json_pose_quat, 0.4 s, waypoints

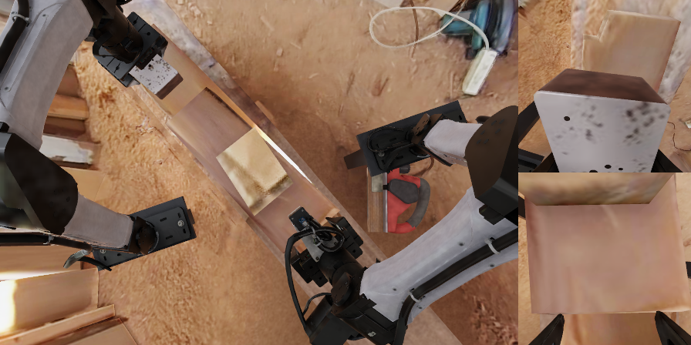R -111 -30 49, 40 15 -90, 34 -94 0, 83. L 305 165 106, -2 1 -100, 50 -87 -2, 62. Camera 3 13 717, 6 2 -100, -33 -94 -4
{"right": {"position": [-0.111, -0.030, 0.049], "rotation": [0.040, -0.961, -0.169, -0.217], "gripper": 0.083}, "left": {"position": [0.305, 0.165, 0.106], "rotation": [0.008, -0.966, -0.259, 0.007], "gripper": 0.062}}

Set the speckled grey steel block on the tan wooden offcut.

{"right": {"position": [-0.083, -0.030, 0.046], "rotation": [0.031, -0.954, -0.169, -0.244]}, "left": {"position": [0.315, 0.155, 0.145], "rotation": [-0.030, -0.972, -0.230, -0.031], "gripper": 0.020}}
